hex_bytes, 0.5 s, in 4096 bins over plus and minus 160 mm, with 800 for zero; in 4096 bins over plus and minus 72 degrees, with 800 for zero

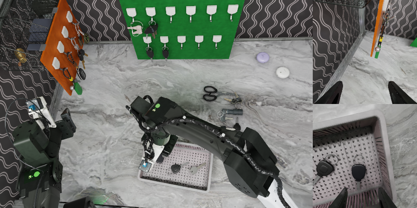R -87 803 231, -19 97 -18, -89 -9 44, 44. L -383 644 309, -23 43 87, 97 -2 26, 67. Camera 868, -10 89 45, 99 11 0

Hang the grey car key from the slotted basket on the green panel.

81C7EA8BA8337E780286D7FF8077FE80080080040E
